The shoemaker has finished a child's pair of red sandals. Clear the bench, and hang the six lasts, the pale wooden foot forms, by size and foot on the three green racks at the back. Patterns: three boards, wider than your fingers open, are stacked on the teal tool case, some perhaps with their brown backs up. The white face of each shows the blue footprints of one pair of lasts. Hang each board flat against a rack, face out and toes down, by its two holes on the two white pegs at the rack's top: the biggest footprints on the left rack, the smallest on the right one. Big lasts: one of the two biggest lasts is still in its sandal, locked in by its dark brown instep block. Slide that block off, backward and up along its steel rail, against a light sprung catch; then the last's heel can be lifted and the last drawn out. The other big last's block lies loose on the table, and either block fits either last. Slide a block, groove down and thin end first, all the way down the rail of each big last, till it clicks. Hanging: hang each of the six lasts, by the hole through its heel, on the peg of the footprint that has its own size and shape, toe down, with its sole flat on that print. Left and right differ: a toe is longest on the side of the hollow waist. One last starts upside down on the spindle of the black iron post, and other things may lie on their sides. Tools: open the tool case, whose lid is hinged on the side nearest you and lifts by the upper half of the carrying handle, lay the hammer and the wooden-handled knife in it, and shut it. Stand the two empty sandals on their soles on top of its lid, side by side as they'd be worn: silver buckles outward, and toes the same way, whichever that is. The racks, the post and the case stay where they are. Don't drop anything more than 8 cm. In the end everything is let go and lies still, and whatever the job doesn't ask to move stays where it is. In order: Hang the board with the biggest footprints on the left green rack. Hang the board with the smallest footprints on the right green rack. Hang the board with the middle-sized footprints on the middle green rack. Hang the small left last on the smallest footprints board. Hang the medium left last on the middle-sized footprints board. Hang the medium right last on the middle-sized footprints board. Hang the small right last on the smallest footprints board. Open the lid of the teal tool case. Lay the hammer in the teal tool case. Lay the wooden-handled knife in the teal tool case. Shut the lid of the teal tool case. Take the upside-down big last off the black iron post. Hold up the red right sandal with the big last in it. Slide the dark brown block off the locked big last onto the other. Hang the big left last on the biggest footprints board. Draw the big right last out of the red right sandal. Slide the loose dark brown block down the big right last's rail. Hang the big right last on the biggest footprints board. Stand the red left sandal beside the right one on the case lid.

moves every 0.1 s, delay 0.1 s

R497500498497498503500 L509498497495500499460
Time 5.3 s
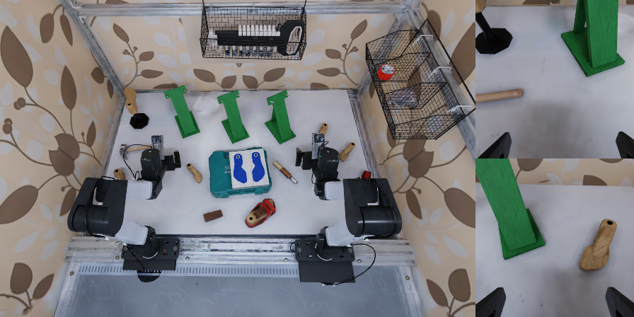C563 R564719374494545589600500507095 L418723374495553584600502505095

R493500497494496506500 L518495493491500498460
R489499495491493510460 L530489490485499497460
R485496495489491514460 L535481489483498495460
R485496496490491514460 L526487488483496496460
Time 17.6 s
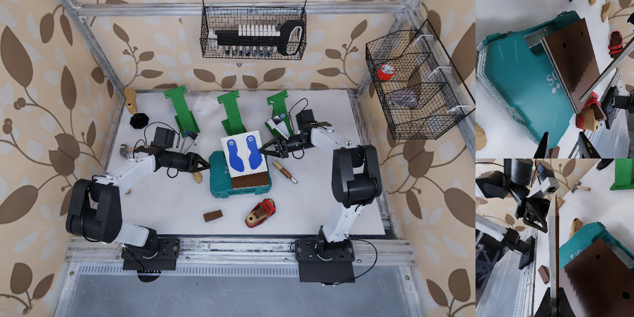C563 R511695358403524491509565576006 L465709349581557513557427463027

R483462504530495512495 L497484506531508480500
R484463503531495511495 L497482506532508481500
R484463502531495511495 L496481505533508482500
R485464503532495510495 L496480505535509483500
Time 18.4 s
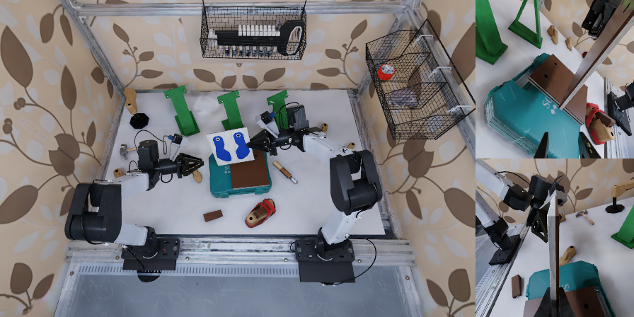C563 R500688360402518491495524597006 L461704353594523527535442427027

R498475502516499505495 L498482502534512491500
R501477500512500504495 L500481501534513492500
R501478500510500504495 L501481500533514493500
R501478499509499504495 L504481500532516495500
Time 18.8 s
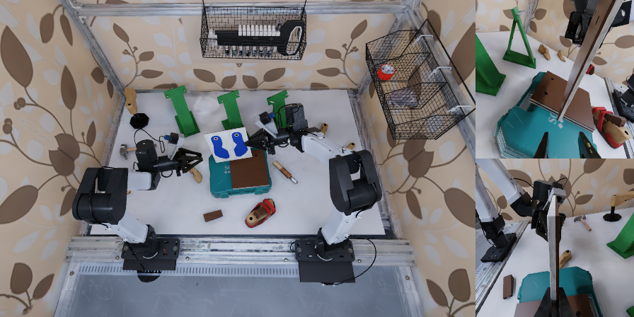C563 R499687361402518492495518598006 L461701356597509523525461411027

R502478498508499504495 L506480501531517496500
R502481498507499504495 L507482500527515497500
R501486499505499503495 L508489496521513498500
R501494499 L510496492514509499500
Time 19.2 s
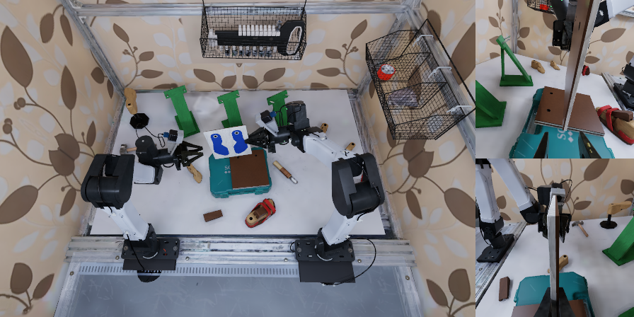C563 R499682361402516493494509599006 L462696359599501514513482403027

L511499492509507500500
L510501493506505500500
L509503496504503500500
L508503497504502500500
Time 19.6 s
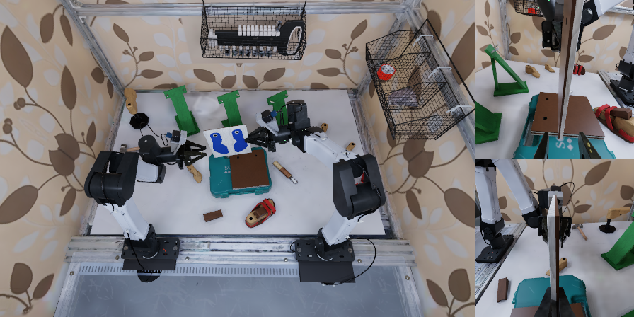C563 R499681361401515492493508599006 L466695357600500508508487401027

R500502500 L508504498503501500500
R500502500 L505504499503501500500
R500503500 L502504499503501500500
R500503500 L500504500503501500500
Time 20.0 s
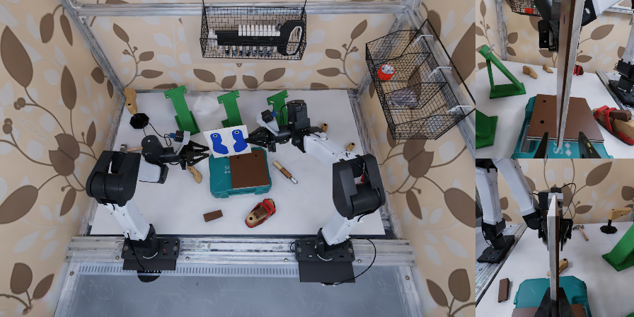C563 R499681360401515492493508599006 L468695357600500508508487401027

R500503500 L500504499503501500500
R500502500 L500505499503501500500
R500502501 L500505499503501500500
R500502501 L500504499503501500500
L500503498
L500500498
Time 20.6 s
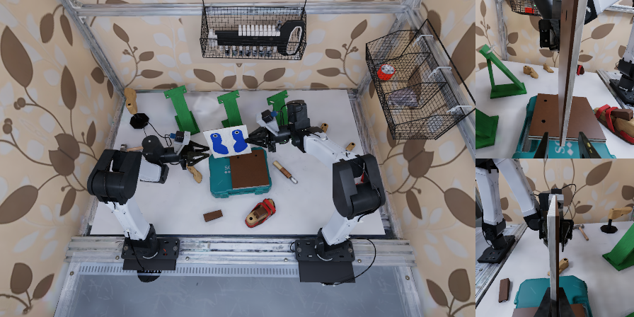C563 R499681360401515492493509599006 L468696357600500508508489401027

hold
hold
hold
L500502499
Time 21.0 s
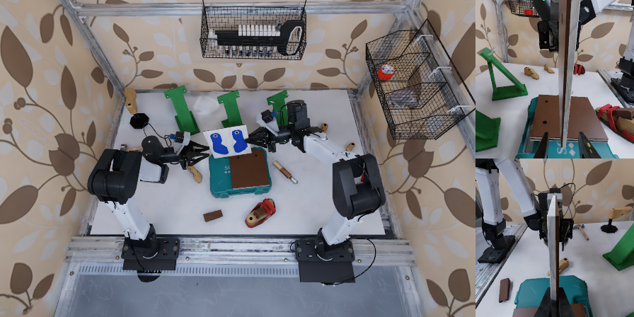C563 R499682360401515492493509599006 L468695357600500508508491401027

L500502499
L500502499
hold
hold
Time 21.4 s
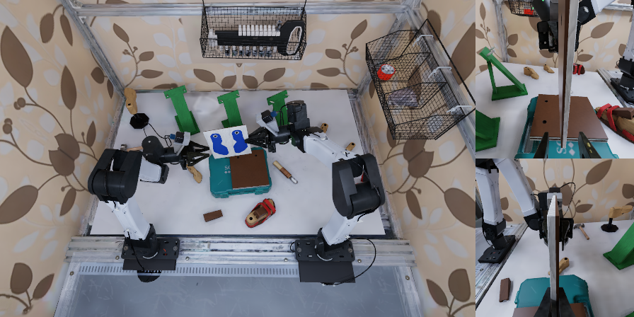C563 R499682360401515491493510599006 L468696357600500507507491401027

L500499499
L499498499
L507499500500499499500
L513500500
L516501500
L514501502
L511501505499497499500
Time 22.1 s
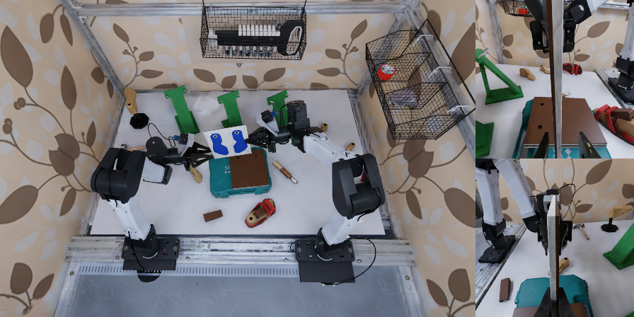C563 R499682360401515491493510599006 L472696355600499505505492400027

L509501506499496499500
L509500506499497499500
L509498506500497499500
L507498506500497499500
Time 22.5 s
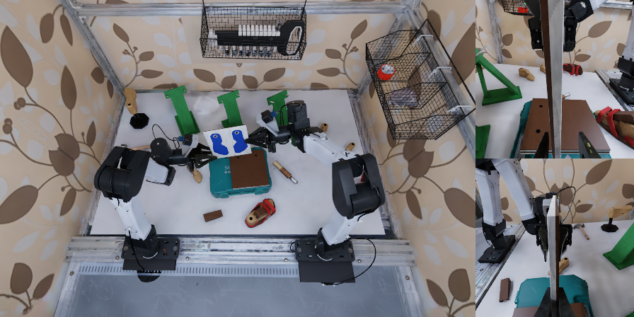C563 R499682360401515491493510599006 L475697355600499505505491401027

L504499507499497499500
L502500507499497500500
L501499507
L501498506
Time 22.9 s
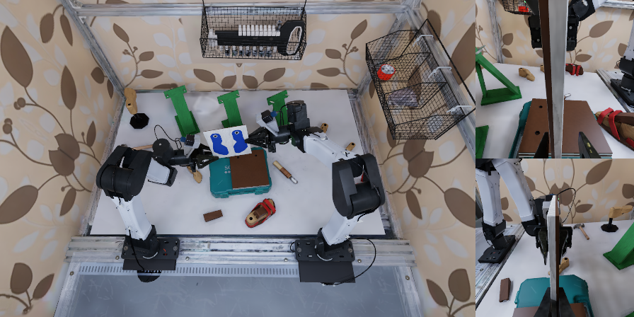C563 R499682360401515491493510599006 L476698356600499506506490401027

L501498506
L501498505
L501498505
L501498504
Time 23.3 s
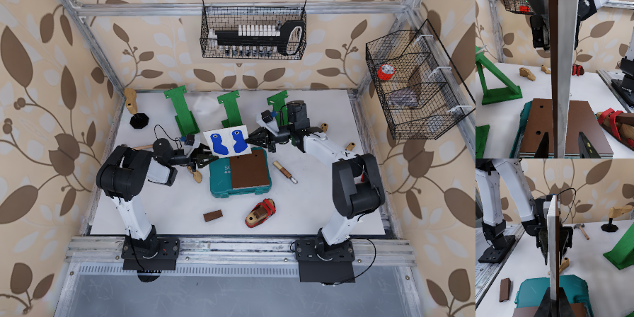C563 R499682360401515491493510599006 L476698356600499507507490401027

L501498503
L500498502
L500498500
hold
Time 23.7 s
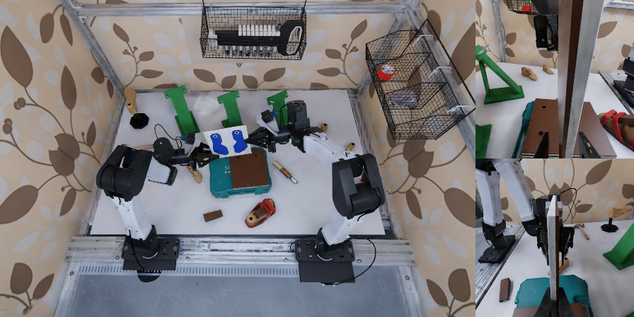C563 R499682360401515491493510599006 L476698357600499508508489401027

hold
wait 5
L500499499501500499473
L500499499501500499473
L500499499501500500491
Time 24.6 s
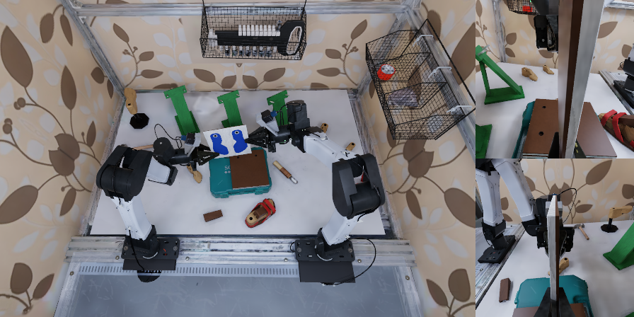C563 R499682360401515491493510599006 L476698357600499508508490401006

L500500500500500500495
L500500500500500500495
L500500500500500500495
L500500500
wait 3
R500500500500501500520
R500500500500501500520
R500501500500501500516
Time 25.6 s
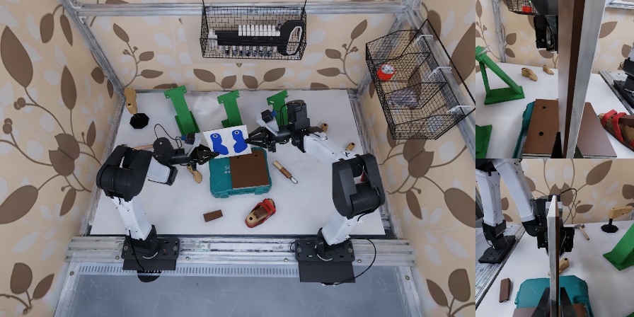C563 R499681361401514492493508599024 L476698357600499508508490401006

R501502499
R501503498
R501503498
R503502500497500499500
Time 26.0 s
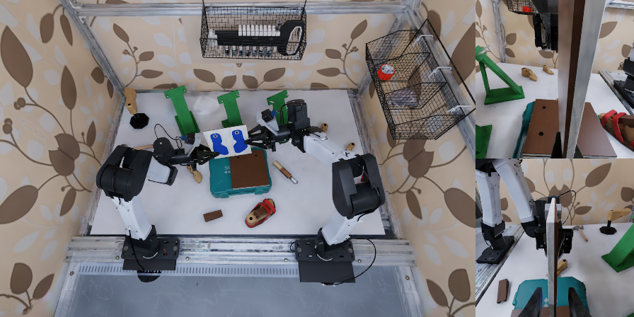C563 R499681361401514492493509599025 L476698357600499508508490401006

R506500504496500500500
R513498504497500501500
R520494506
R524496505498500502500 L492493500501498501495
